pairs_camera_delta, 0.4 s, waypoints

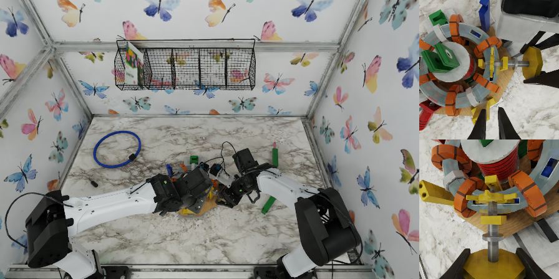R 46 212 861, -54 48 69, 50 -48 72, 56. L -45 196 799, 24 21 95, 87 39 -30, 15. Camera 883, 0 -63 -78

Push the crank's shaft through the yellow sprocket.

R: position x=-1 y=+0 z=+0 rotation rx=+0.4 ry=-0.7 rz=+0.6 grip=-41 | L: position x=+0 y=+0 z=+0 grip=-1
